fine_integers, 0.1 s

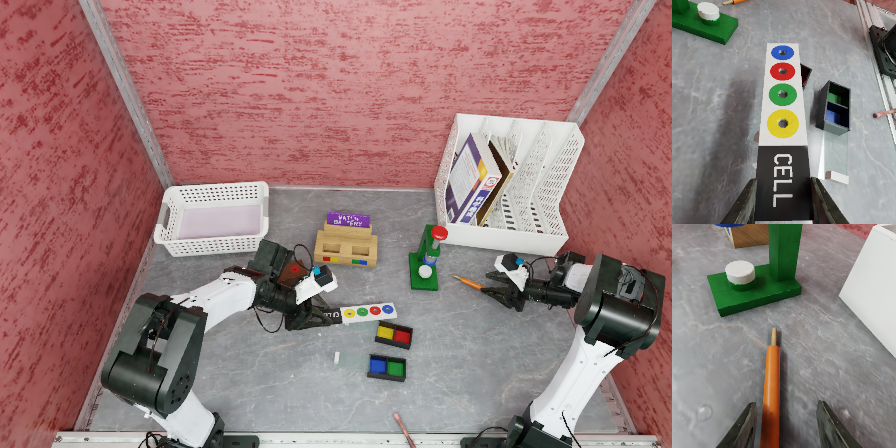R 395 -352 24, 46 73 -51, 87 -49 8, 47. L 264 78 94, -3 -81 -58, -96 -14 24, 38. Camera -128 71 884, 64 -2 -77, 0 -100 2
39467,-35161,2425,-20487,-12575,-12282,4687,26402,7761,9366,18077,-13830,6797,3769

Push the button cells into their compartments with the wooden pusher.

38769,-34373,1716,-20349,-11956,-11855,4716,26478,7691,9470,18040,-13871,6829,0
